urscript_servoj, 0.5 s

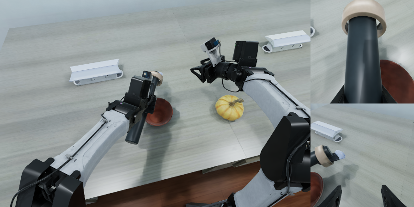R joints -16 108 85 -16 -40 -27, 519 -290 216, 75 44 -48, 50 -87 -2, 63. L joints -35 118 91 -20 -6 -5, 466 -59 134, 62 -32 -72, -47 -88 -2, 45. Camera 101 -12 701, 50 -12 -86, -23 -97 0
servoj([-0.2840, 1.8804, 1.4785, -0.2803, -0.6901, -0.4665]) # right
rq_move(85) # right
servoj([-0.6148, 2.0587, 1.5969, -0.3452, -0.0976, -0.0806]) # left
rq_move(134) # left

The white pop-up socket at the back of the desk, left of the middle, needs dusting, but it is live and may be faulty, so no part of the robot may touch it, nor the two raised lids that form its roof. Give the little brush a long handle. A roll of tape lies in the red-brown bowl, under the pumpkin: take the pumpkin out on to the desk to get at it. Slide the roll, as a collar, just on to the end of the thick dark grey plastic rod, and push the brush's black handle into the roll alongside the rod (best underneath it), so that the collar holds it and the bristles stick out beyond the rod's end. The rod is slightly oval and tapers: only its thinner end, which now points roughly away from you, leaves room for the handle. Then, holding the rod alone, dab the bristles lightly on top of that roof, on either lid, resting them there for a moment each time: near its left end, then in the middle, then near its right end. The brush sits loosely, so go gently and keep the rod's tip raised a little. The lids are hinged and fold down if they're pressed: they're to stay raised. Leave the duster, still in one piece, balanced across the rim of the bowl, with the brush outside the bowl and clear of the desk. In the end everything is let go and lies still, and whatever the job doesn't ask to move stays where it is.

rq_move(83) # right
servoj([-0.6590, 2.0870, 1.6262, -0.3329, -0.0168, -0.0130]) # left
rq_move(255) # left
